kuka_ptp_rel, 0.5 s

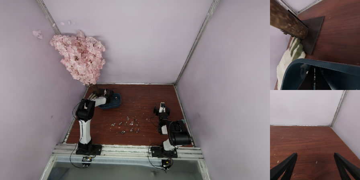R joints 3 89 11 68 10 -1, 363 -318 111, 97 -13 -22, -12 -99 7, 93. L joints -13 125 79 -13 -43 -6, 497 302 31, 51 56 -65, 23 -82 -53, 3. Camera -101 -86 930, 63 3 -77, 3 -100 -1

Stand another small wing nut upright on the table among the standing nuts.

R: GRIP(92.6)
L: PTP_REL {A1 -0.03, A2 -2.75, A3 4.85, A4 -9.67, A5 -0.17, A6 -0.30}
L: GRIP(0.0)
